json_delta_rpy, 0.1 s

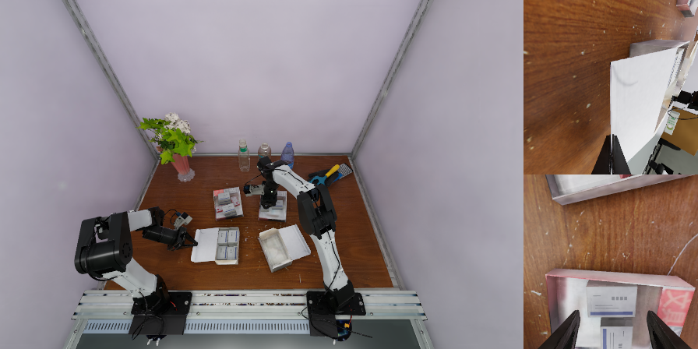R 408 -65 57, 3 18 -98, 100 -2 2, 64. L 206 231 48, -1 -77 -64, 1 -64 76, 1. Camera -120 -47 889, 64 0 -77, 0 -100 0

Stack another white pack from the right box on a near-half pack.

{"right": {"position": {"x": 0.4, "y": 0.1, "z": -3.6}, "rotation": {"roll": 0.0, "pitch": 0.3, "yaw": 0.0}}, "left": {"grip": 0.00}}
